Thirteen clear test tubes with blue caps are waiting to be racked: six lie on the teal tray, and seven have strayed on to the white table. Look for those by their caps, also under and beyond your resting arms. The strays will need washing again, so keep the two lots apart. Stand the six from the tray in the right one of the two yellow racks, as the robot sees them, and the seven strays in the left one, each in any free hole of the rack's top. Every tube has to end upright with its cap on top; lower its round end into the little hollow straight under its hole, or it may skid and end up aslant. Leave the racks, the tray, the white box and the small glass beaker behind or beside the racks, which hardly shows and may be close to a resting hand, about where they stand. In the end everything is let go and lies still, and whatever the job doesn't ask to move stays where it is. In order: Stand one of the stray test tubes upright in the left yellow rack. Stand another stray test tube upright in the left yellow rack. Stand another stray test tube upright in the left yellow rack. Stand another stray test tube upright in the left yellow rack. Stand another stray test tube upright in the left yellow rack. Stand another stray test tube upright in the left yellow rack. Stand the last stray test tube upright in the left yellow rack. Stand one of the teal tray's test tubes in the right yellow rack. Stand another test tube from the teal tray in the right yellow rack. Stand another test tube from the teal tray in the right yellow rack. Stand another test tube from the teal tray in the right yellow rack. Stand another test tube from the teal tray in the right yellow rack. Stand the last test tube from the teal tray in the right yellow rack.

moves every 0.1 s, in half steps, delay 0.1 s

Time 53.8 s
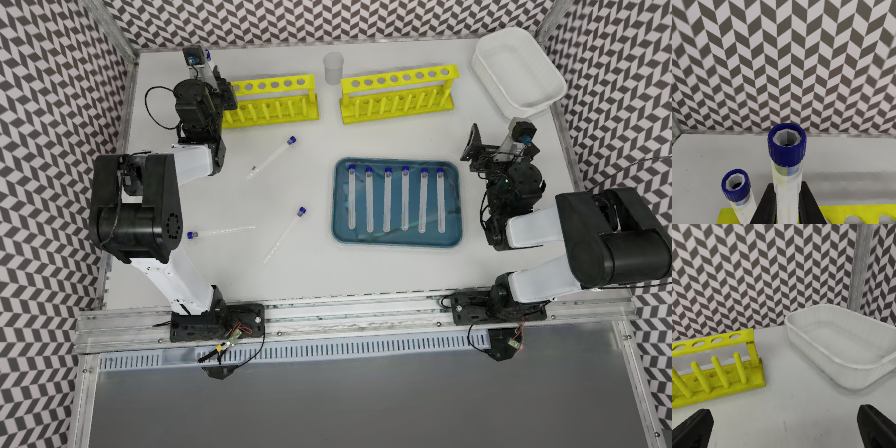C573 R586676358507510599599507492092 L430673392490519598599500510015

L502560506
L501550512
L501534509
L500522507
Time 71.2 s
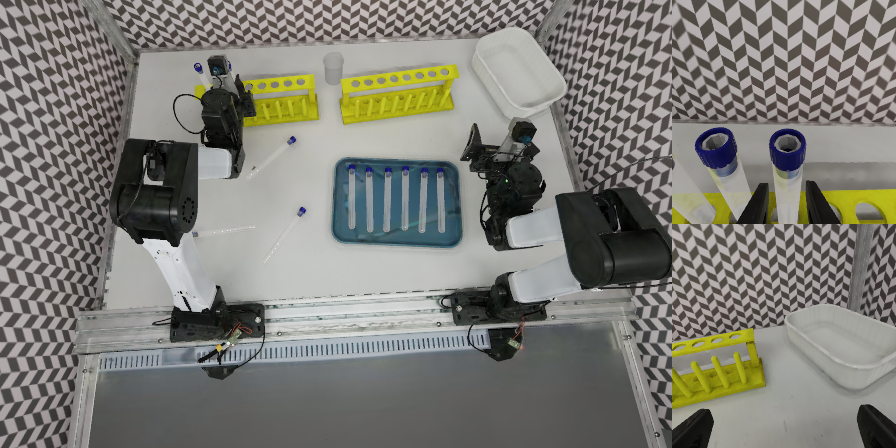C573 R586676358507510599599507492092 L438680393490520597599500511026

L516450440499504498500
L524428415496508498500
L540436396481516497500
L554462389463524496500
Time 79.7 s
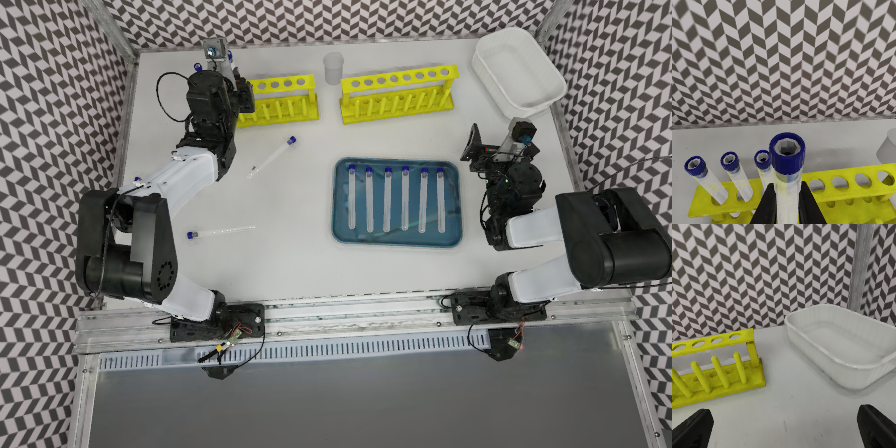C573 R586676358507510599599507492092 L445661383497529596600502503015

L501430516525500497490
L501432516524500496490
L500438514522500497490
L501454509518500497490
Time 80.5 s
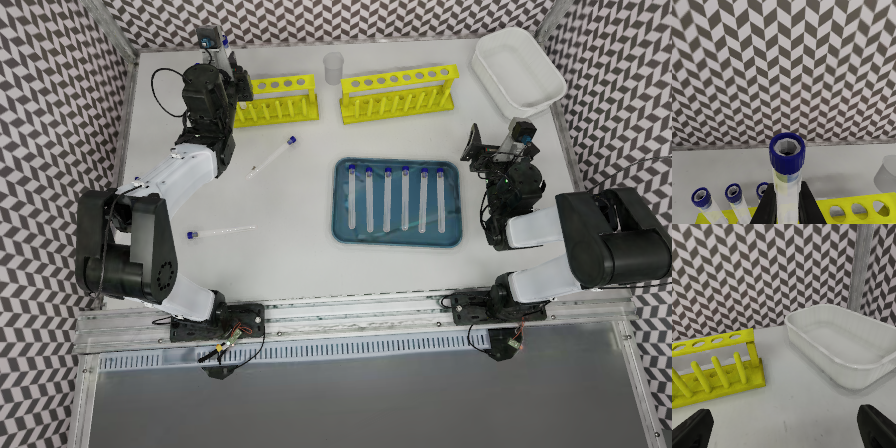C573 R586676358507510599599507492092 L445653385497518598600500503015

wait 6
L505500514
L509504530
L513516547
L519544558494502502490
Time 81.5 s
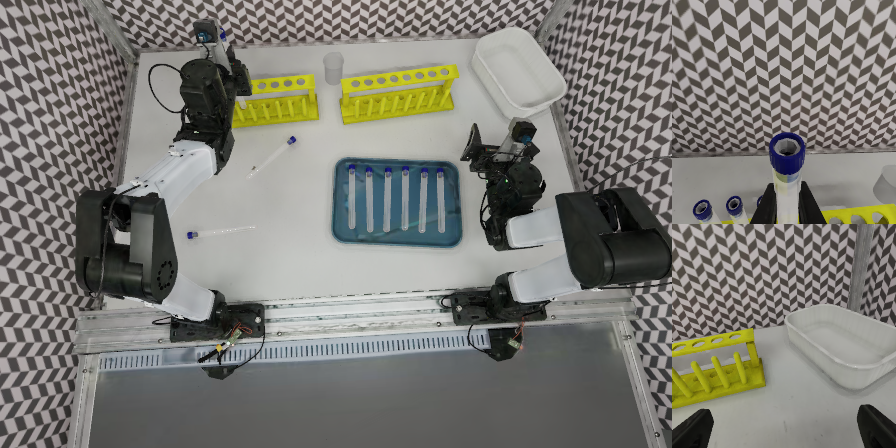C573 R586676358507510599599507492092 L445648389497514599600499503015

L514576537490502502490
L509584513491502501490
L506578498
L505582497
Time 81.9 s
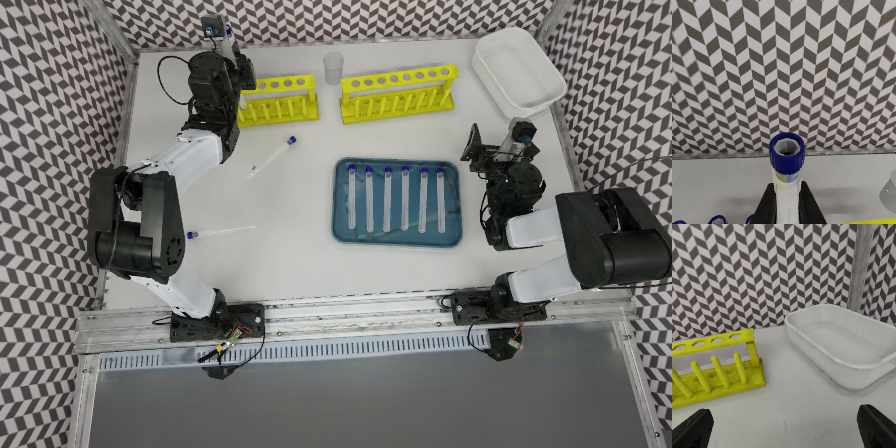C573 R586676358507510599599507492092 L445655393497517599600499503015

L504594499
L506598501494502502490
L506596498494502502490
L506594498494502502490
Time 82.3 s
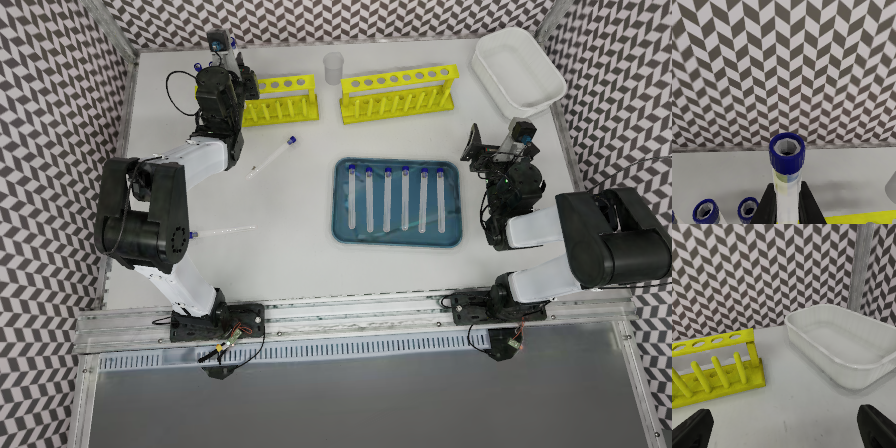C573 R586676358507510599599507492092 L446664393497517599600499503015

L506590498
L507590495
L507580500
L506570505
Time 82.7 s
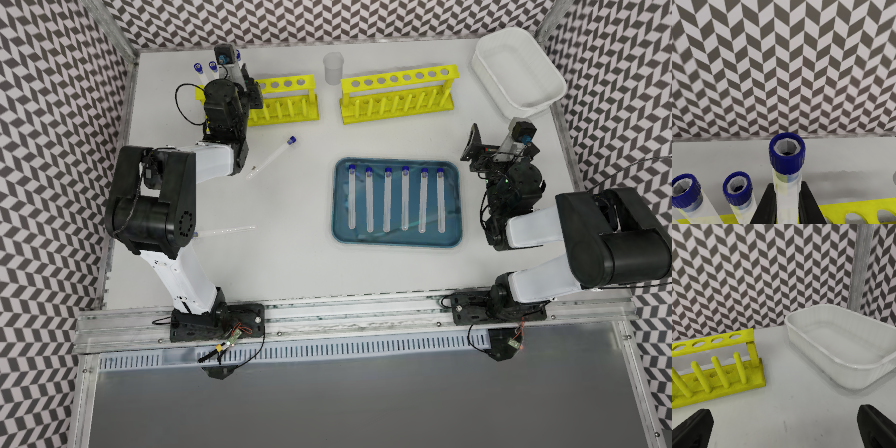C573 R586676358507510599599507492092 L446673394497517598600499503015

L507554503
L506540501
L504530499
L506530498
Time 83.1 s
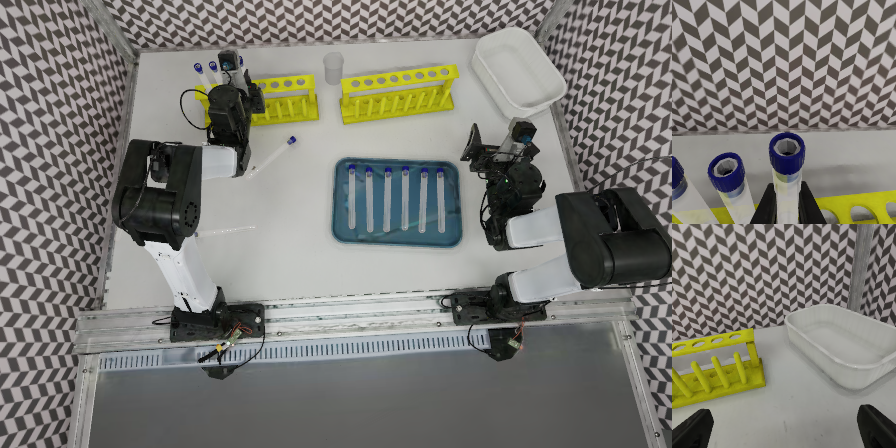C573 R586676358507510599599507492092 L446676394497517598600499503015

L506532498
L506534498
L505532497
L505524497
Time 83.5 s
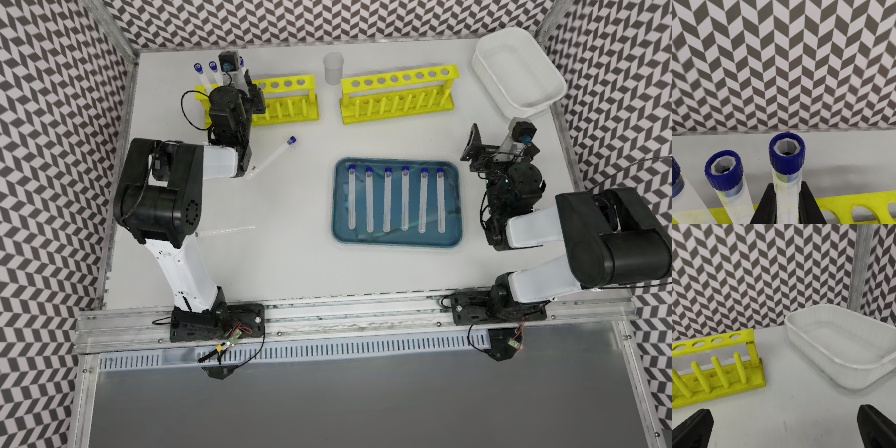C573 R586676358507510599599507492092 L446678394497518598600500503015

L502512496
L502506496
L500508497
L500508497
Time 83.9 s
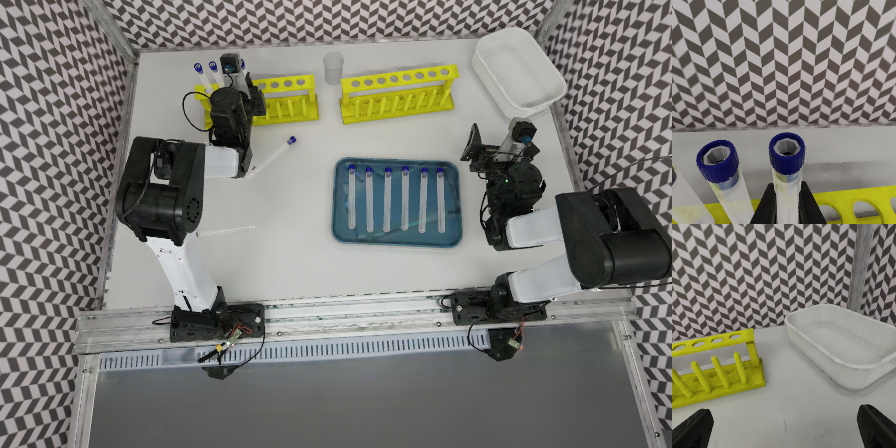C573 R586676358507510599599507492092 L446679394497518598600500503015

L500506497
L499504498
hold
hold
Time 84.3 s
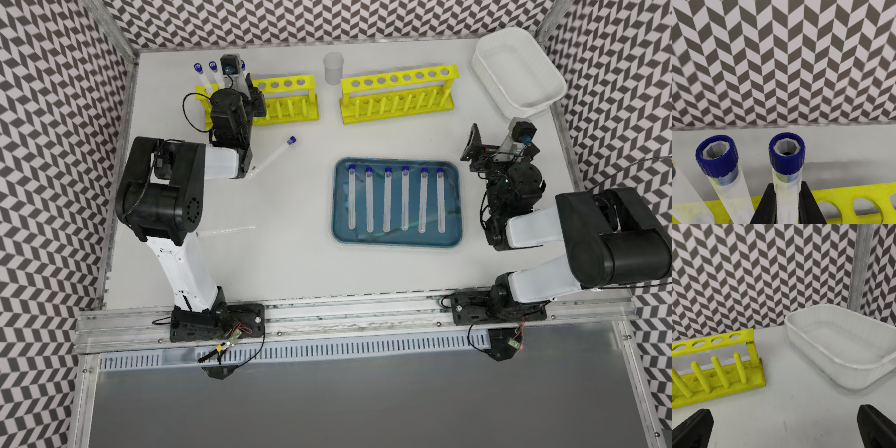C573 R586676358507510599599507492092 L446679394498519598600500503015

hold
L500502500500500500514
L500502500500500500511
L501484484502498499509
L503464469504498499500
L497452436498490497500
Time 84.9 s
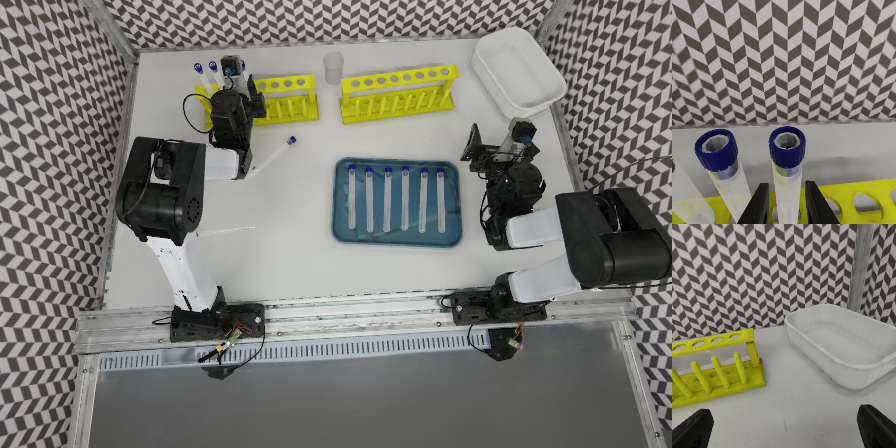C573 R586676358507510599599507492092 L446682392498521598600500502026

L495426413495482493500
L483428399482466488500
L471452396469450483500
L458498398452438477500
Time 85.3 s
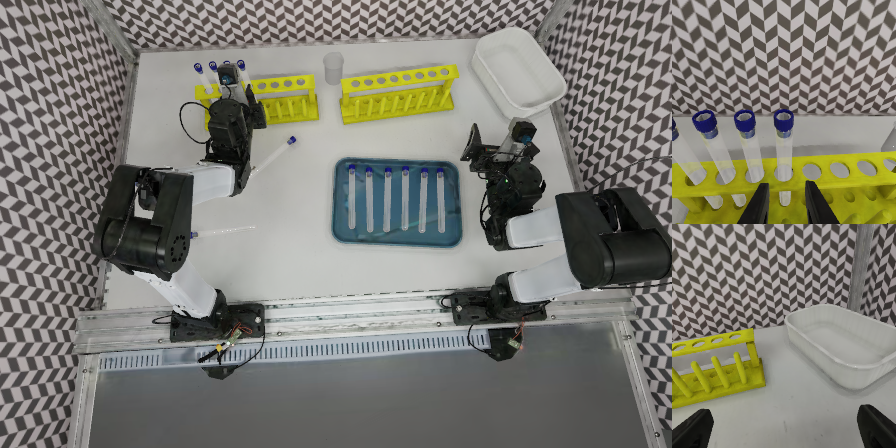C573 R586676358507510599599507492092 L447669379491524597599496511026

L448536395440432474500
L441554392438430470500
L441546388438428468500
L438538373441426461500
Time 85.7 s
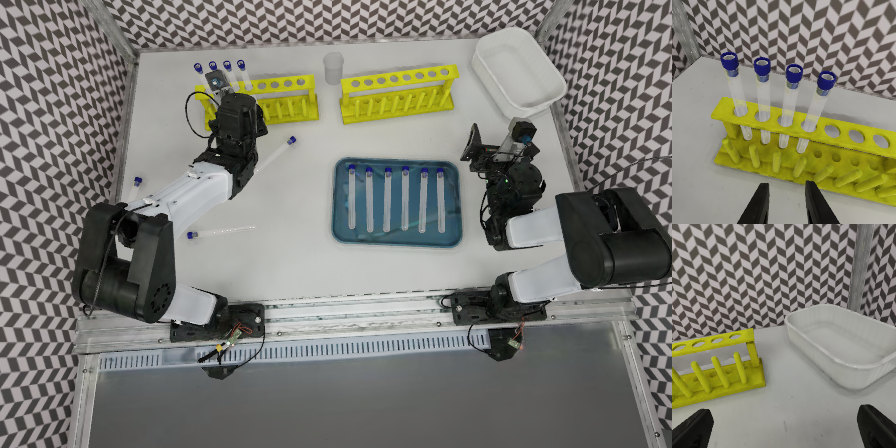C573 R586676358507510599599507492092 L443675366471552580591490539026

L438532360443422457500
L438534346444420451500
L440538334445420446500
L442536333450420440500
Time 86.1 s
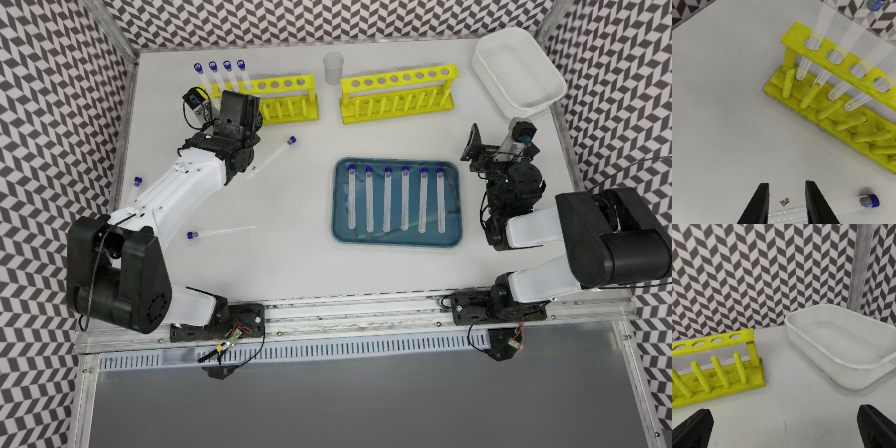C573 R586676358507510599599507492092 L436681349464577552569485570026

L452530338457422435500
L465524346468426430500
L472524349474428428500
L480530353479434429500
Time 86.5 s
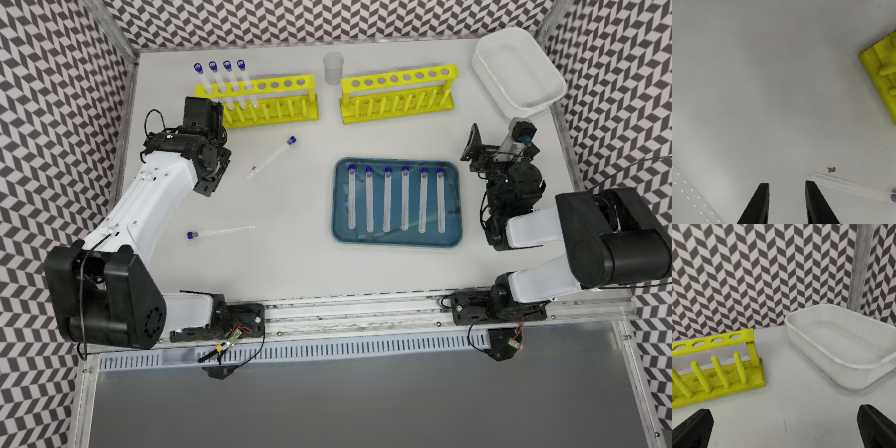C573 R586676358507510599599507492092 L427686329478593528532480593026

L488526364486440432500
L498524389495452440500
L504522412500462448500
L513524435498476462500
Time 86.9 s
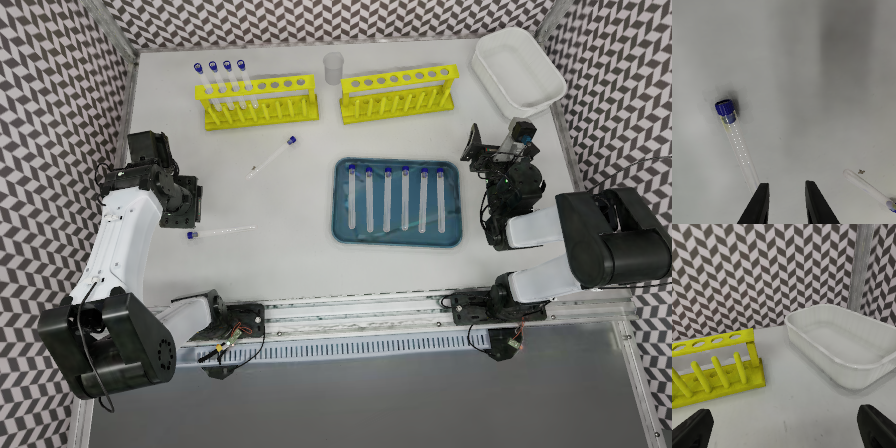C573 R586676358507510599599507492092 L422691312499597523496477597026

L517526451495486472500
L517516469495494482500
L513504481498498490500
L507496485
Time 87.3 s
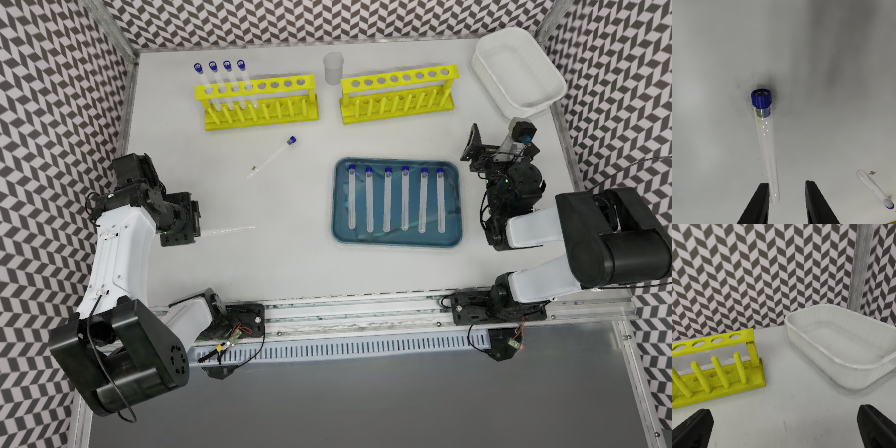C573 R586676358507510599599507492092 L424694308509597523488478597026

L505496487
L503496483
L505496482494498499500
L505498482494498499500
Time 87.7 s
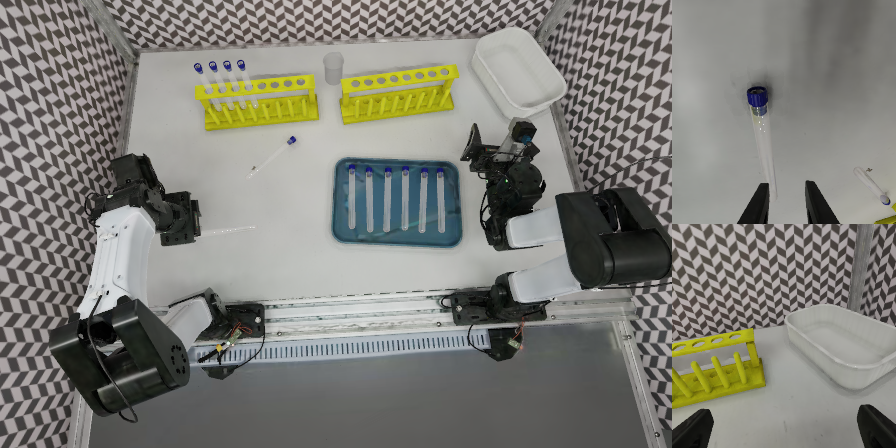C573 R586676358507510599599507492092 L424694308509597524488477597026

L503498483494498499500
L502500489
L501502492
hold
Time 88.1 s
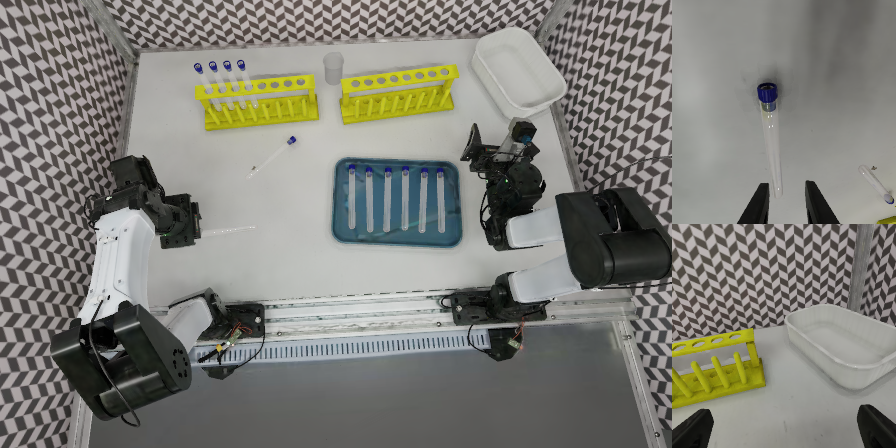C573 R586676358507510599599507492092 L425694306510597522487479597026

hold
hold
hold
L498510501496498498517
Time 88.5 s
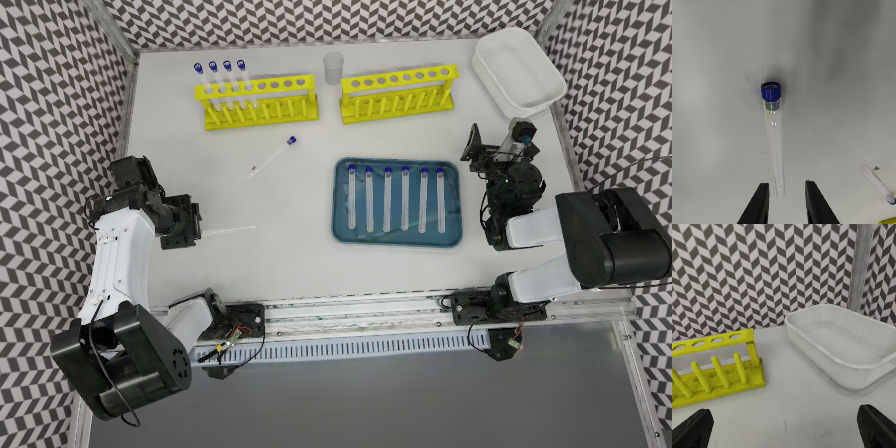C573 R586676358507510599599507492092 L425694306510597522487480597026

L498520501490498497517
L498544501483498493509
L498562504476498490500
L497570507476498490500
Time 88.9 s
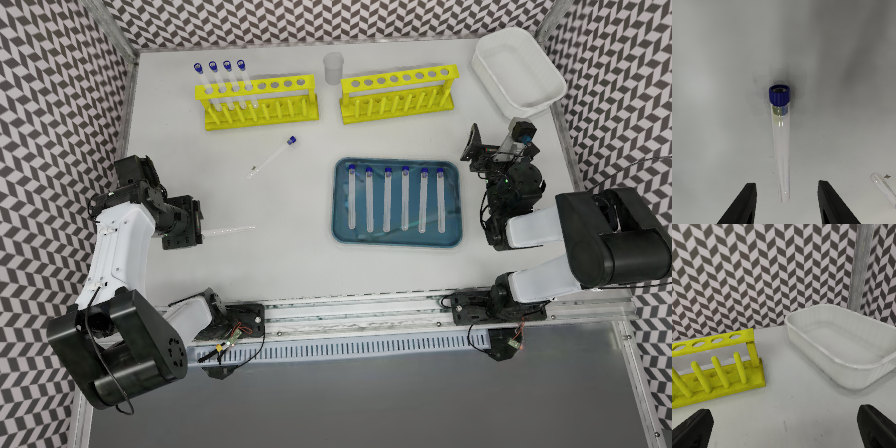C573 R586676358507510599599507492092 L425699305513598513486489598042

L497568510477498492500
L495552511487498495500
L495540511490498497500
L495520511
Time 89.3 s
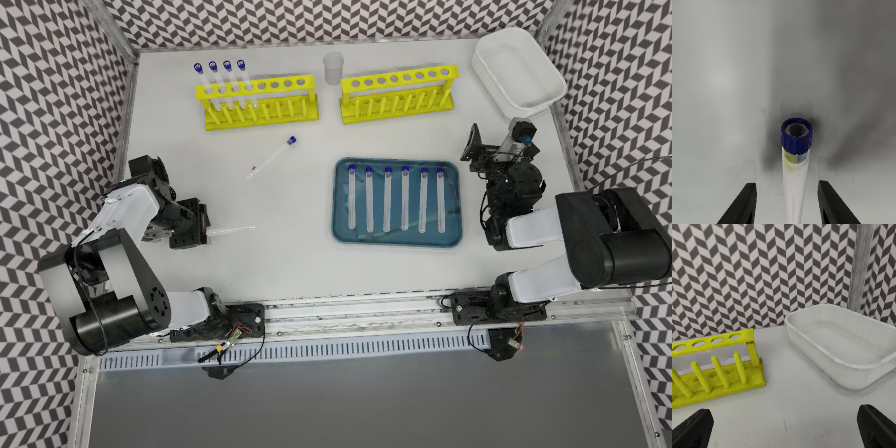C573 R586676358507510599599507492092 L425708305518598502486501599042

L496512508
L497506507
L498504504
L498504504
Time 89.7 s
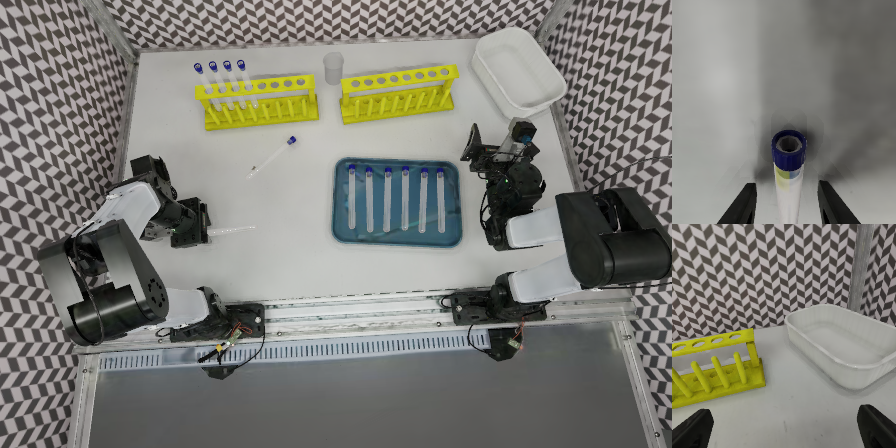C573 R586676358507510599599507492092 L425709306518598502485501599042

L500504503
L500504503
hold
hold
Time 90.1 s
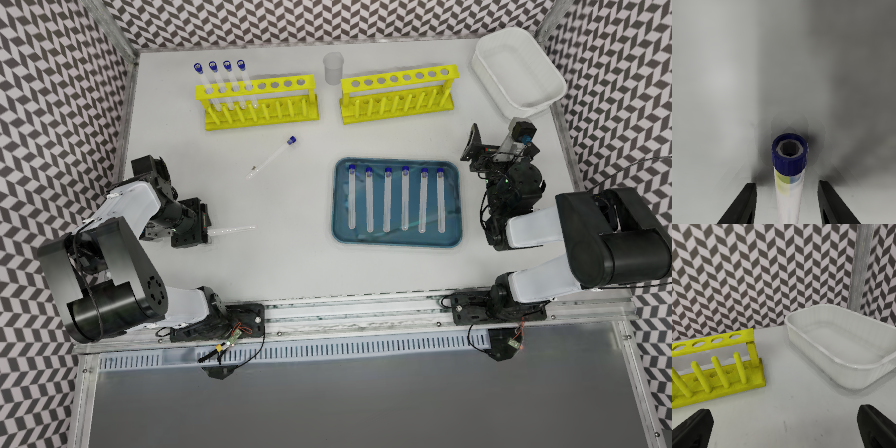C573 R586676358507510599599507492092 L425710306518598501485501599042

hold
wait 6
L497500502503500500460
L498500501501500502460
L500500497500500500480
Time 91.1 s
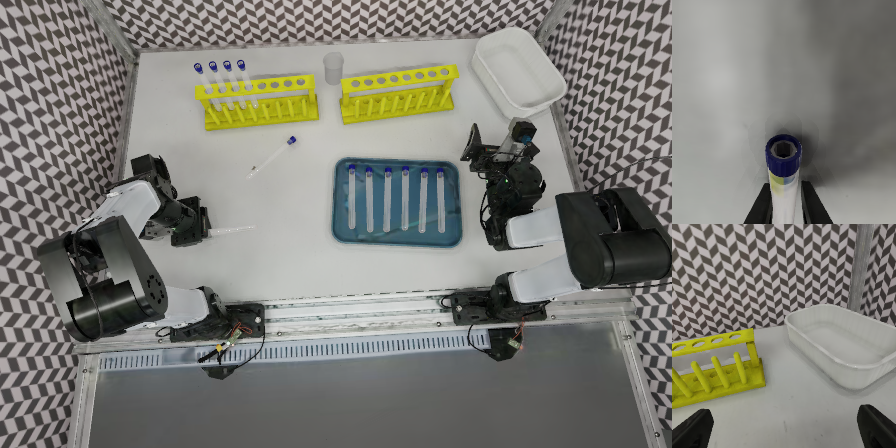C573 R586676358507510599599507492092 L424710307518598503485500599015

L501500494497502500486
L500482497498502501486
L501464502500504503486
L507430517501514512490
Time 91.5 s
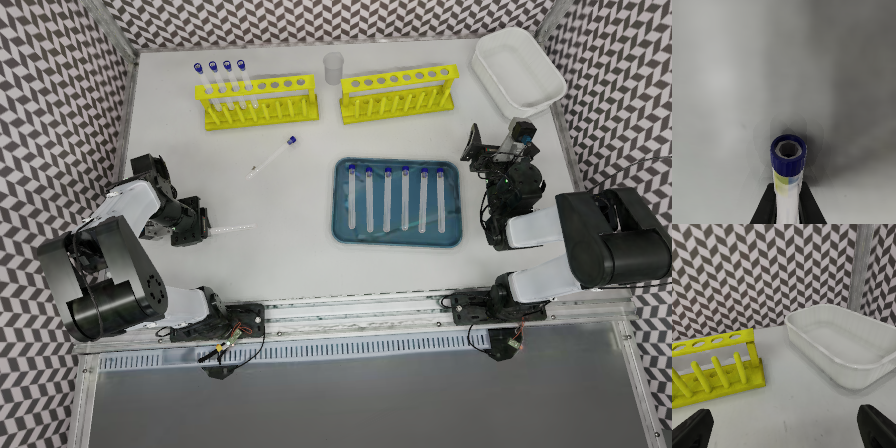C573 R586676358507510599599507492092 L424709307517598502485501599015

L511402534501524519490
L525390556501540536490
L531394566500552549490
L535410571501560560490
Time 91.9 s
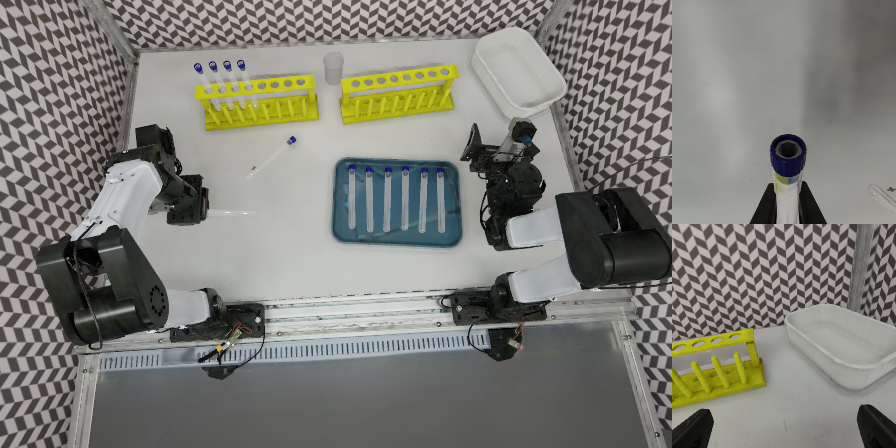C573 R586676358507510599599507492092 L428693319503600506506494600015

L526422575504562568490
L518430588516560572490
L513426603530562574490
L515416616546562573490
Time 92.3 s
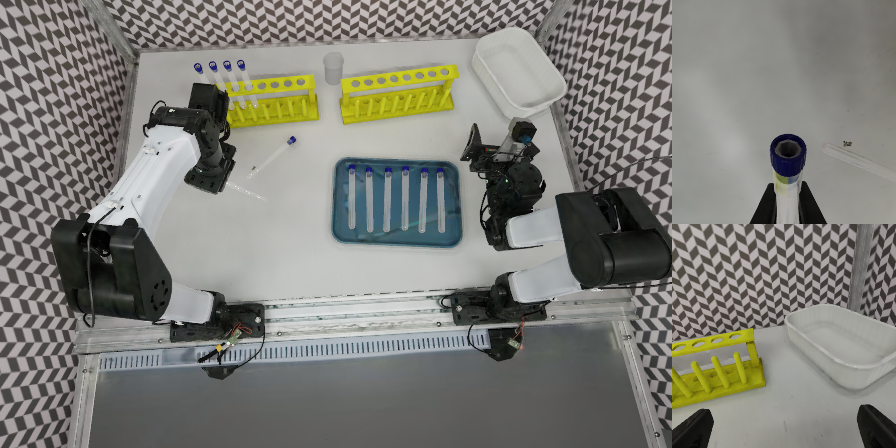C573 R586676358507510599599507492092 L436682333476596516541495591015

L519406631558564569490
L524390642570564566490
L527374650580564561490
L525372636582562557490
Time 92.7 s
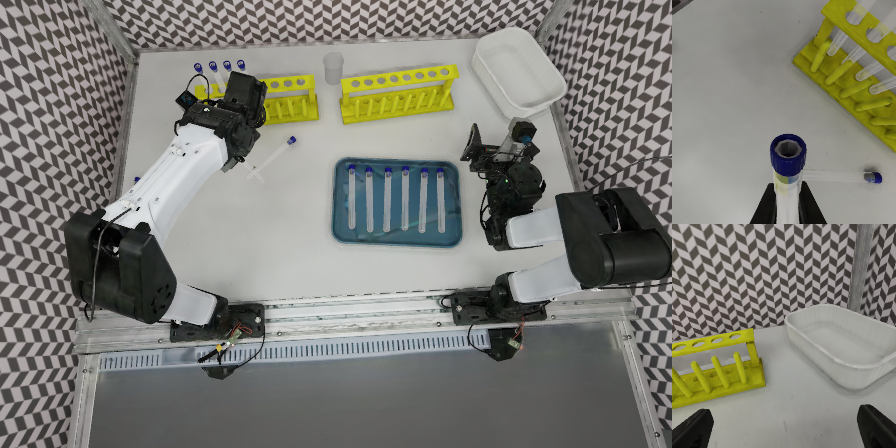C573 R586676358507510599599507492092 L442673351462577551572490569015

L525368626581560553490
L527368615579558547490
L530368609579560543490
L533374599576562535490
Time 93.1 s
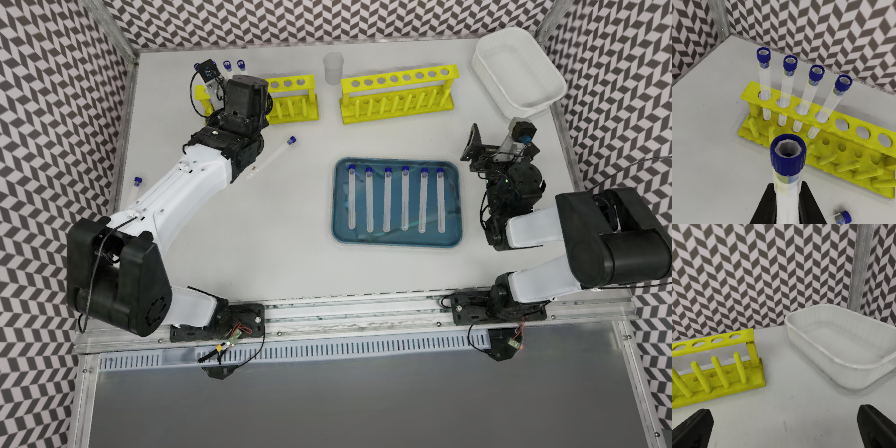C573 R586676358507510599599507492092 L445664366468550581591493541015

L534380594572564530490
L541394591563558524490
L548416586551552520490
L544452567532540514490
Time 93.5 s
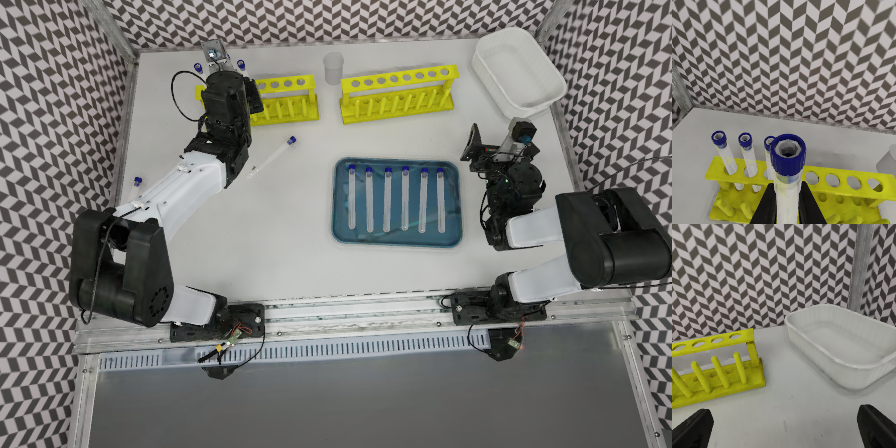C573 R586676358507510599599507492092 L447657379485528595599497516015

L537466552521530509490
L524452534521520505490
L518446522521514502490
L510444515522510499490
